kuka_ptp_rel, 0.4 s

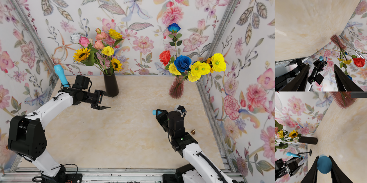R joints 20 52 25 3 1 67, 306 -198 166, 87 30 -40, -22 -50 -84, 29. L joints -15 97 77 -37 45 -91, 365 83 183, 19 -78 -59, 81 -22 55, 59. Camera -136 -82 870, 65 1 -76, 0 -100 0

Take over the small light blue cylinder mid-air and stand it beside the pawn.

R: PTP_REL {A1 -8.83, A2 -3.93, A3 3.22, A4 -15.71, A5 0.89, A6 -14.65}
R: GRIP(0.4)
L: PTP_REL {A1 0.09, A2 0.02, A3 0.28, A4 -0.27, A5 0.06, A6 0.09}
L: GRIP(59.7)
